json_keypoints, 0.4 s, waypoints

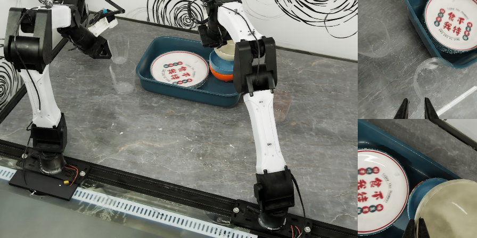R 500 -15 154, 46 15 -87, 49 -86 11, 4. L 367 300 136, 48 -36 -80, -47 -87 11, 20. Camera -765 -302 1089, 68 22 -70, 31 -95 0
{"right": {"points": [444.1, -32.3, 258.3, 493.9, -4.0, 152.1, 505.8, -25.0, 154.9]}, "left": {"points": [309.7, 343.8, 231.4, 357.8, 282.6, 137.9, 376.7, 317.5, 133.3]}}

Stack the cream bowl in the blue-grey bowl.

{"right": {"points": [448.0, -29.8, 258.4, 499.2, -0.1, 153.6, 509.0, -17.4, 155.3]}, "left": {"points": [309.8, 343.7, 231.2, 357.7, 282.1, 137.7, 376.9, 317.5, 133.0]}}
